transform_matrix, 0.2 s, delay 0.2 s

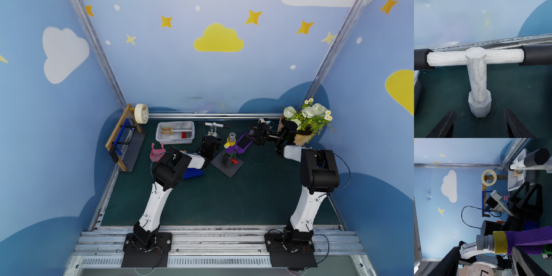R 452 -164 227, 27 96 1, 0 1 -100, 59. L 537 16 92, 95 -17 -26, -17 -99 0, 57. Camera -142 54 870, 65 0 -76, 0 -100 0
right matrix: 0.962 -0.004 0.274 0.452 -0.274 0.006 0.962 -0.164 -0.005 -1.000 0.005 0.227; gripper: 0.059
left matrix: 0.255 -0.172 0.951 0.537 -0.046 -0.985 -0.166 0.016 0.966 -0.001 -0.259 0.092; gripper: 0.057

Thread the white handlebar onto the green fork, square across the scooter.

right matrix: 0.962 -0.004 0.274 0.456 -0.274 0.004 0.962 -0.166 -0.005 -1.000 0.003 0.224; gripper: 0.057
left gripper: 0.058
